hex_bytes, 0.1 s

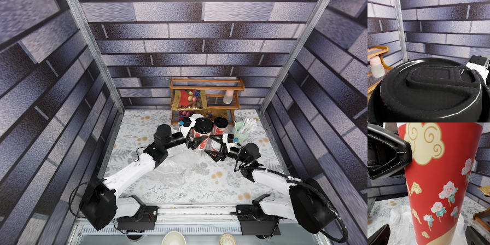R 127 632 383, -94 -11 34, 34 2 94, 86. L 80 552 406, 93 -2 38, 38 0 -93, 79. Camera 899, 0 77 64, 100 0 0

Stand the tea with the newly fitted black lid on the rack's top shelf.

7FD8058647F77F680516D80080080080080080031A
